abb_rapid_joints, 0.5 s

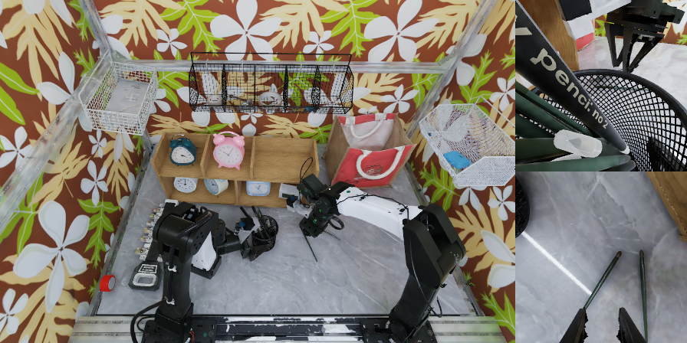R joints 35 104 74 -50 -1 -12, 298 -87 56, 11 12 -99, 74 -67 0, 30. L joints -20 117 20 81 48 12, 282 66 47, 34 -92 -19, -94 -35 1, 83. Camera -124 97 872, 64 -1 -77, 0 -100 1
T_ROB_R: MoveAbsJ [35.2,104.5,73.9,-49.7,-1.5,-12.2], vmax, fine, tool0;
T_ROB_R: g_MoveTo 30.3;
T_ROB_L: MoveAbsJ [-20.5,117.4,19.9,81.0,47.7,12.1], vmax, fine, tool0;
T_ROB_L: g_MoveTo 83.2;

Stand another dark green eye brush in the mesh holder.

T_ROB_R: MoveAbsJ [35.0,105.4,71.2,-45.8,-1.9,-12.2], vmax, fine, tool0;
T_ROB_L: g_MoveTo 77.5;
